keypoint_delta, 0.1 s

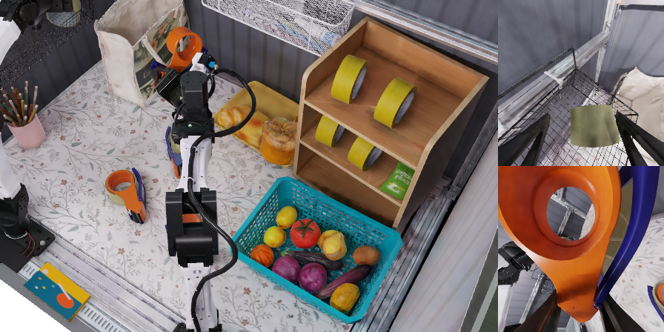R -210 936 949, -51 14 85, 48 87 14, 46. L -524 874 1192, -4 45 89, 100 4 3, 89. Camera 1248, 0 81 59, 100 1 0

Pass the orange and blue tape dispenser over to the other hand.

R500500500521538506479462494 L511484468518486499509495508
